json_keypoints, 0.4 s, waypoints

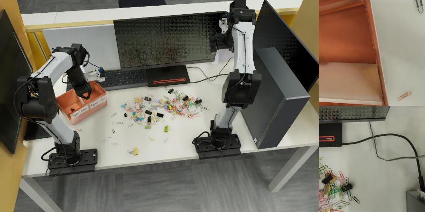R 270 -359 313, 47 -2 -88, -2 -100 1, 95. L 245 247 146, 11 -5 -99, -90 -42 -8, 38. Camera -559 16 977, 64 -8 -76, -12 -99 0
{"right": {"points": [213.9, -356.4, 419.0, 271.1, -301.6, 312.2, 268.9, -416.2, 313.7]}, "left": {"points": [231.9, 253.4, 265.1, 218.7, 235.0, 143.8, 271.0, 259.3, 148.2]}}

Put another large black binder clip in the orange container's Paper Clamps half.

{"right": {"points": [213.8, -356.4, 419.0, 271.0, -301.5, 312.2, 268.9, -416.1, 313.7]}, "left": {"points": [206.4, 92.9, 237.9, 174.5, 82.3, 116.5, 250.7, 89.2, 120.1]}}
